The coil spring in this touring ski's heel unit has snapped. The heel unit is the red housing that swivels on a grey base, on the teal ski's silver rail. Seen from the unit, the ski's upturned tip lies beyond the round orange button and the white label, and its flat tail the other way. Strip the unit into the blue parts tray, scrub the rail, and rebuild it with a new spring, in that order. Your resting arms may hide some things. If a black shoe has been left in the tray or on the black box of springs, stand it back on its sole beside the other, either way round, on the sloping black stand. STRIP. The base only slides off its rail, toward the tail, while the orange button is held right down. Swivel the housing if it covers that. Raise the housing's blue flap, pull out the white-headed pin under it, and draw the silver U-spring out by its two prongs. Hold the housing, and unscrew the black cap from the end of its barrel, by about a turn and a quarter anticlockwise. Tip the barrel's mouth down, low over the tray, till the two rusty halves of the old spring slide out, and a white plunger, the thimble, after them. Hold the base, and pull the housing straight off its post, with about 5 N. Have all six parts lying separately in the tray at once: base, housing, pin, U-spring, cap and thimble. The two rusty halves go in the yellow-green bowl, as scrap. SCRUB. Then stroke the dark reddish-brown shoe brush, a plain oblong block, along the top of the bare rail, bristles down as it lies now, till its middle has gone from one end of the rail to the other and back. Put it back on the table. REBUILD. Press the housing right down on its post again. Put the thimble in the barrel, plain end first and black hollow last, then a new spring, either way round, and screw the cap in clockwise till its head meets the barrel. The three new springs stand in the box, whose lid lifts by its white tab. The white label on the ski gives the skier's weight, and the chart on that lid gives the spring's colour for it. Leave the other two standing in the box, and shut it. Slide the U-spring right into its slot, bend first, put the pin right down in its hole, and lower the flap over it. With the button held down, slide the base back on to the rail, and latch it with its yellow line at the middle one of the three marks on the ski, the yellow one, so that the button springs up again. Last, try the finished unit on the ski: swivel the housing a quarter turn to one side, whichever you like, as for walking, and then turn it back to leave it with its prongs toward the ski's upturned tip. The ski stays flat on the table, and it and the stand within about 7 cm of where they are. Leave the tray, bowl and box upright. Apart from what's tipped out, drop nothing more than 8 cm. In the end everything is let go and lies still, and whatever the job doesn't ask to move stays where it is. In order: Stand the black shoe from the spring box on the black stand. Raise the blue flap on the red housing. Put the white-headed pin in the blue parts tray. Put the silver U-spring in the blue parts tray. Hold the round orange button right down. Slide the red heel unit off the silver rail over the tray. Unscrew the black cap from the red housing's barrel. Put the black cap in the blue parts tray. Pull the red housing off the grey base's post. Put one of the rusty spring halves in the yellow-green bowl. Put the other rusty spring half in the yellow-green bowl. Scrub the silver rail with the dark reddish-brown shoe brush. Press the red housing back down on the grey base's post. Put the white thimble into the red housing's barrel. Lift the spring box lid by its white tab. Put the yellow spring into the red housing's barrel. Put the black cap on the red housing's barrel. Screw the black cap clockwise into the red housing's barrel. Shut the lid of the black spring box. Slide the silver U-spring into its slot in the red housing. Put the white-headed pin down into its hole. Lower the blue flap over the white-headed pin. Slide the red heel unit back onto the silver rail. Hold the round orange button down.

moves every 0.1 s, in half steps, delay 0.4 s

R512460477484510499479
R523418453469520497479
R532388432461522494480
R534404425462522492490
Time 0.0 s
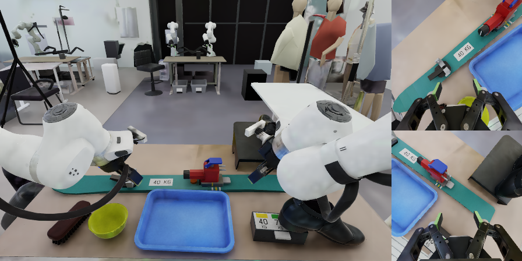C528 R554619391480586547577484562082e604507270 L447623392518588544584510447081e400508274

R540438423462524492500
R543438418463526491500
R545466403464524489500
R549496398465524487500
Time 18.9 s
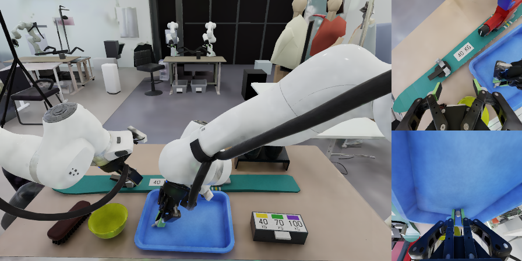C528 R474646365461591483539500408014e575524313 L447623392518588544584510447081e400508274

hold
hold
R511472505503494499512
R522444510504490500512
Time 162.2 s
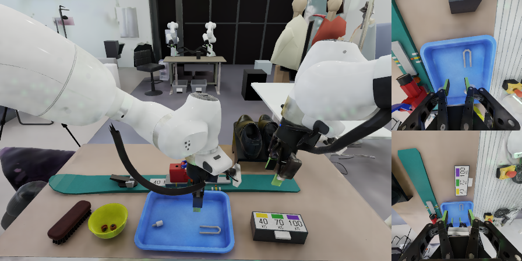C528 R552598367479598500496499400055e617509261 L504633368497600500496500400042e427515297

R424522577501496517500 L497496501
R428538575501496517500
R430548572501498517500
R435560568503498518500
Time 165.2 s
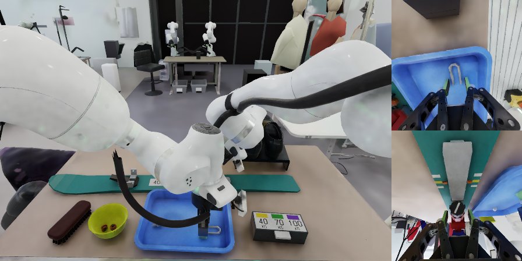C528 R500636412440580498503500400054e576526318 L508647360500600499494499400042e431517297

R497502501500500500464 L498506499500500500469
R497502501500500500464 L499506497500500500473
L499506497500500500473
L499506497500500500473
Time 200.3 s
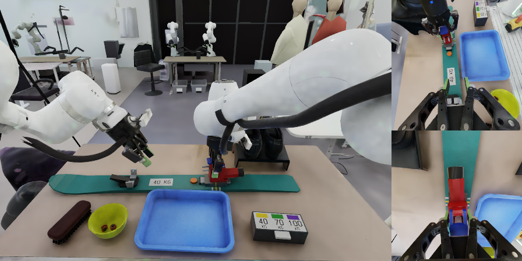C528 R519634412494600499506499400045e573525314 L463612402558582501501500400042e404511294

R500500500500500500517
R500500500500500500517
R500472500500500500517
R500442500501500503512
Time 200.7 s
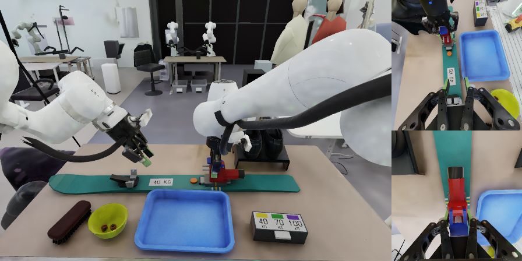C528 R519634412495600500499500400045e573525313 L463612402558582501501500400042e404511294

R502416497
R506420494
R503430488
R502428478
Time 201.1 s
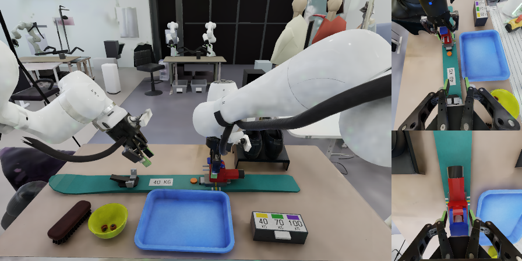C528 R518632413495600500499500400061e573525313 L463612402558582501501500400042e404511294

R504420467
R507420464
R505454477
R505486492
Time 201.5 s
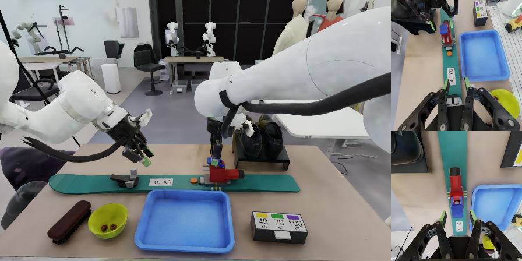C528 R518617411494600500499500400062e577521309 L463612402558582501501500400042e404511294

R506504502
R503498502
R503490499
R504492498
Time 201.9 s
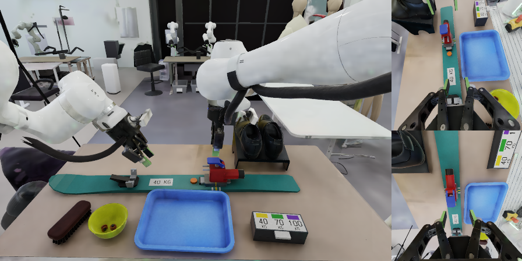C528 R518605406494600500499500400062e581517303 L463612402558582501501500400042e404511294

R504494498
hold
hold
hold
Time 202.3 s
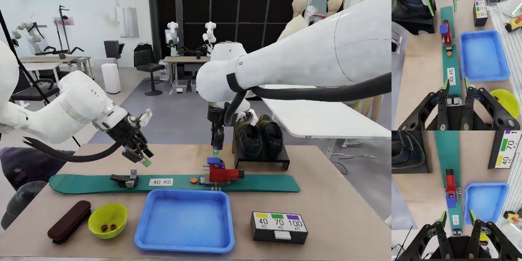C528 R519606406494600500499500400062e581517304 L463612402558582501501500400042e404511294

hold
hold
hold
hold
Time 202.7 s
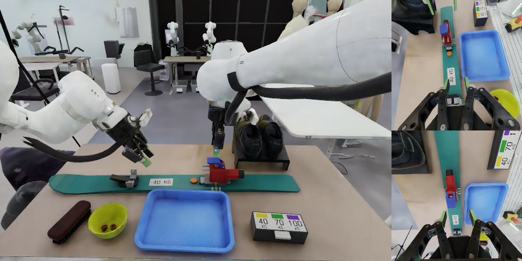C528 R519606406494600500499500400062e581517304 L463612402558582501501500400042e404511294

hold
hold
hold
hold
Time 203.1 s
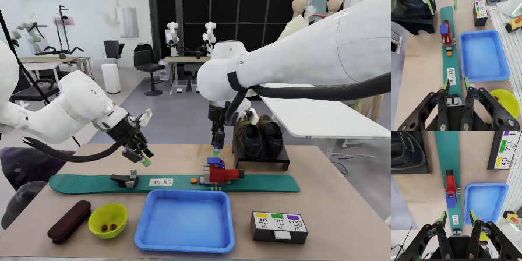C528 R519606406494600500499500400062e581517304 L463612402558582501501500400042e404511294

hold
hold
hold
hold
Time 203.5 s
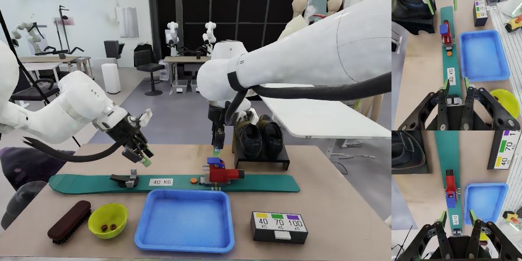C528 R519605406494600500499500400062e581517304 L463612402558582501501500400042e404511294

done
